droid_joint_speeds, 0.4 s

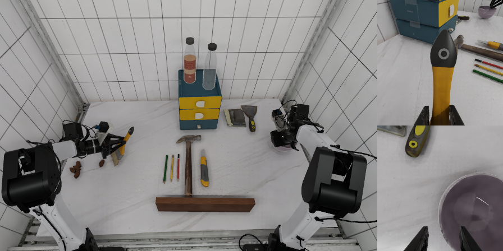R joints -16 101 72 -31 -5 -26, 422 -412 90, 49 -5 -87, 15 -98 14, 36. L joints 17 109 60 -9 69 54, 414 259 105, 44 -85 -30, -88 -47 3, 20. Camera -93 -14 805, 64 -1 -77, -2 -100 0

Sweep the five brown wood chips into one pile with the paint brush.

[0.00, 0.00, 0.00, 0.00, 0.00, 0.00, 0.61, 0.02, 0.05, -0.02, 0.06, 0.02, 0.01, 1.00]
